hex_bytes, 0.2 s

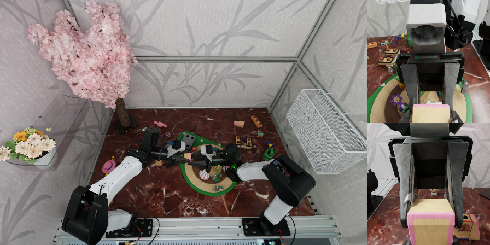R 33 701 368, -100 -1 -1, -1 -6 100, 31. L 19 669 366, 96 27 1, -1 8 -100, 31. Camera 882, 0 77 64, 100 0 0

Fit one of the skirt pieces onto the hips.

7FB7FC8018067F2809FFF80680180080280680A664
